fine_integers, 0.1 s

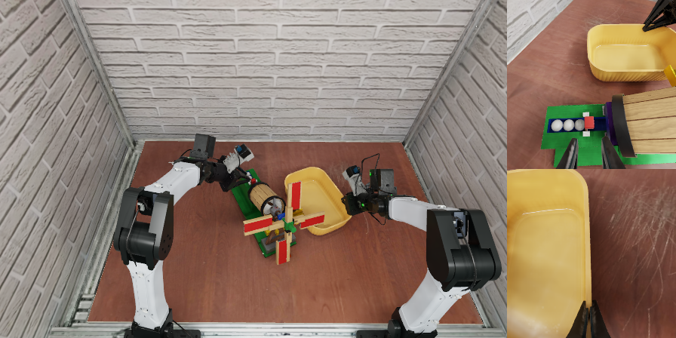R 422 -244 62, 57 32 -76, 37 -92 -10, 5. L 458 96 142, 32 -73 -60, -92 -40 0, 21. Camera -131 70 901, 63 0 -77, 0 -100 0
42201,-24444,6230,-27086,-4757,-9607,458,45841,9574,14221,20422,-13385,10203,2081

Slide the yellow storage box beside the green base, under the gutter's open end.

42115,-23919,6034,-27269,-4934,-9689,0,45815,9578,14199,20428,-13382,10188,1971
